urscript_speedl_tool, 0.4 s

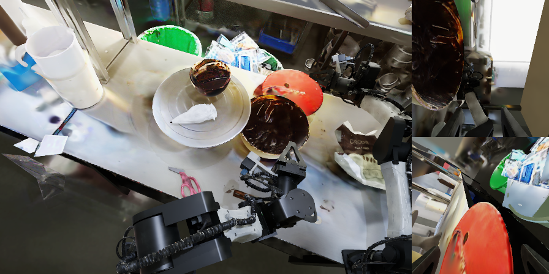R 443 718 650, -86 18 48, 41 81 42, 94. L 228 557 254, 28 5 96, 0 -100 5, 43. Camera 745, 1 89 46, 100 -1 0

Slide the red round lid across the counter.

speedl(in_tool([0.015, -0.021, -0.006, 0.01, 0.01, -0.01]), a=5) # right
rq_move(21) # right
speedl(in_tool([0.000, 0.000, 0.000, 0.00, 0.00, 0.00]), a=5) # left
rq_move(139) # left
